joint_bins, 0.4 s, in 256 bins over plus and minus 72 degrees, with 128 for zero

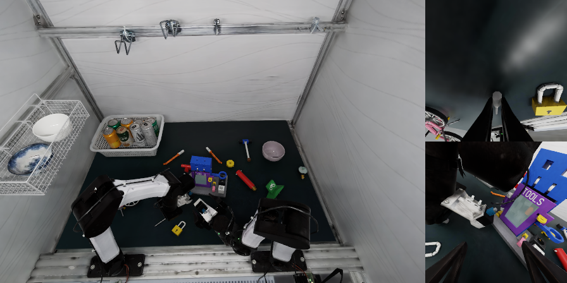R joints 70 95 12 65 35 -9, 203 -21 75, 80 54 -25, 60 -73 33, 88. L joints -48 103 61 -59 -5 7, 182 129 15, -8 19 -98, -81 -58 -4, 11. Camera -138 -58 879, 65 -1 -76, -2 -100 -1

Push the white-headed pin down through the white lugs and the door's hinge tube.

128 128 128 128 128 128 255 129 123 132 119 129 129 18
